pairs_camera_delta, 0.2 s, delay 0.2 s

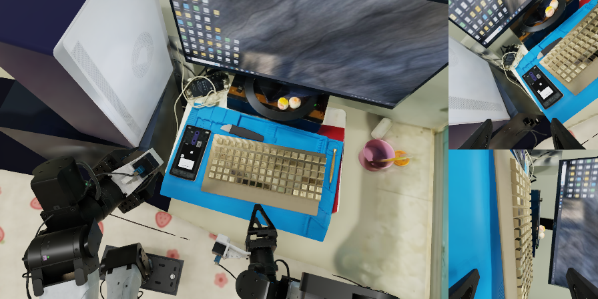R 82 169 743, -6 -85 53, -1 -53 -85, 94. L -166 30 605, 40 -47 79, 60 78 17, 64. Camera 807, 0 -38 -93

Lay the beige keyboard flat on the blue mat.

R: position x=+4 y=+7 z=+5 rotation rx=-1.3 ry=+1.0 rz=-1.5 | L: position x=+0 y=+0 z=+0 grip=+1
